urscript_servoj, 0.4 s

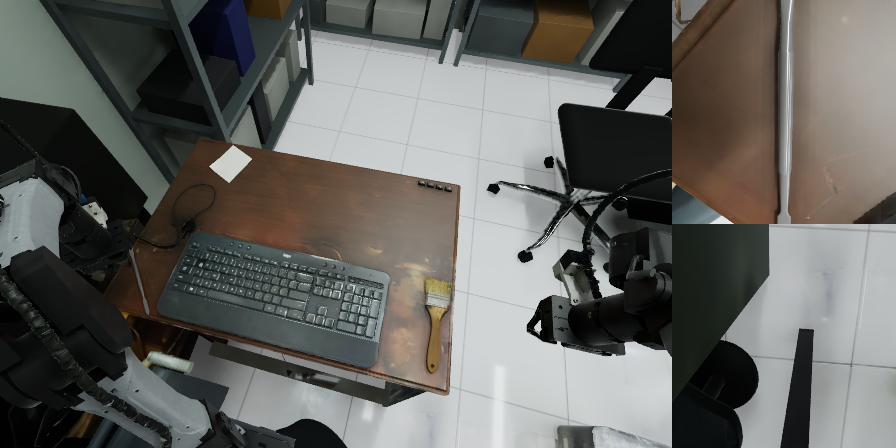R joints -5 92 76 -70 -6 -8, 299 -238 129, 8 10 -99, 6 -99 -10, 49. L joints 52 114 95 -71 -3 7, 231 533 90, -4 3 -100, 70 -71 -5, 23. Camera 88 64 705, 48 13 -87, 26 -97 0
servoj([-0.0847, 1.6062, 1.3316, -1.2219, -0.1042, -0.1376]) # right
rq_move(120) # right
servoj([0.8995, 1.9938, 1.6638, -1.2386, -0.0519, 0.1165]) # left
rq_move(191) # left

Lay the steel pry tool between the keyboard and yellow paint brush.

rq_move(117) # right
servoj([0.9267, 2.0495, 1.6524, -1.1831, -0.0024, 0.1647]) # left
rq_move(195) # left
